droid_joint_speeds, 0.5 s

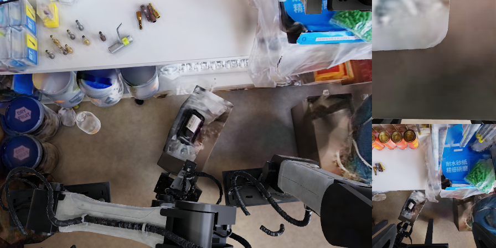R joints -13 76 97 -84 -6 -10, 272 -274 617, 46 0 -89, -2 -100 -1, 94. L joints -102 162 46 36 -32 -69, 34 -39 54, 49 -26 -83, -49 -87 -2, 79. Camera 7 -12 1021, 20 -6 -98, -9 -100 4

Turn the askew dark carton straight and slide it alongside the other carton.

[0.00, 0.00, 0.00, 0.00, 0.00, 0.00, 0.00, -0.03, 0.01, -0.02, 0.02, 0.03, -0.09, 0.16]
